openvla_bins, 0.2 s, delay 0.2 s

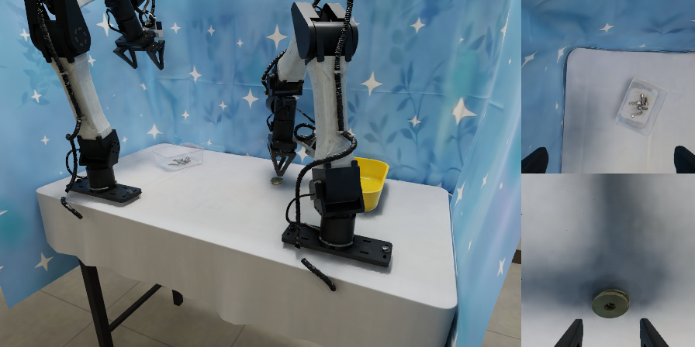R 52 -12 927, -8 94 34, 10 35 -93, 44. L -342 -328 999, 17 68 72, 92 15 -35, 94. Camera 370, 0 -93 -37

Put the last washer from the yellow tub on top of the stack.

148 128 118 130 104 116 118 128 128 128 128 128 128 255
